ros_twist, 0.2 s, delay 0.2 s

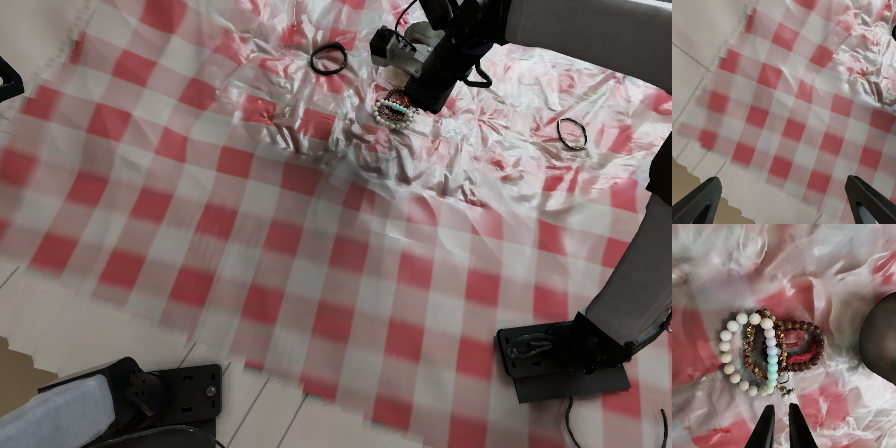R 439 -145 55, 28 5 -96, 79 -57 20, 12. L 277 351 309, 48 1 -88, 0 -100 -1, 92. Camera 48 73 547, 32 -9 -94, -11 -99 6

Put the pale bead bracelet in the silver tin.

right_twist: {linear: {x: 0.000, y: -0.001, z: -0.001}, angular: {x: 0.00, y: 0.00, z: 0.00}}
right_gripper: {position: 0.012}
left_twist: {linear: {x: 0.000, y: 0.000, z: 0.000}, angular: {x: 0.00, y: 0.00, z: 0.00}}
left_gripper: {position: 0.092}
